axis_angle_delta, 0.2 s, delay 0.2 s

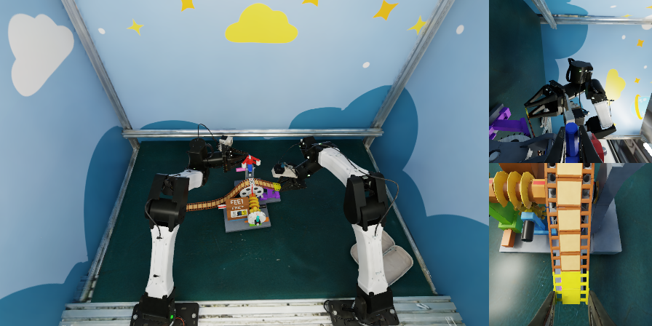R 435 -94 81, -8 65 -75, 99 14 2, 34. L 505 51 181, 11 -99 1, 1 1 100, 13. Camera -112 78 906, 63 -3 -78, -2 -100 2

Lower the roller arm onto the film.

right position: 0.0 0.0 0.0; rotation: -1.00 -0.07 0.00 0.1; gripper: 0.0
left position: -1.0 -0.1 1.0; rotation: 0.14 -0.99 0.08 20.6; gripper: 0.0
